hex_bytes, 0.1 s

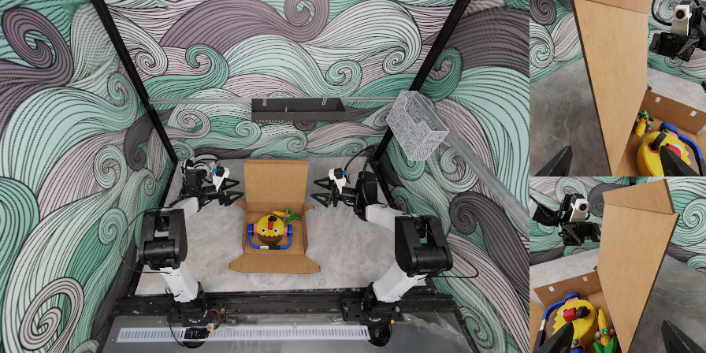R 196 683 514, -95 10 31, 32 13 94, 73. L -113 704 534, 94 16 31, 34 -21 -92, 72. Camera 890, -1 76 65, 100 1 0

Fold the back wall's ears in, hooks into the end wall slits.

7AC83F80883A7E67C46D779A7C68127EE7E4832770
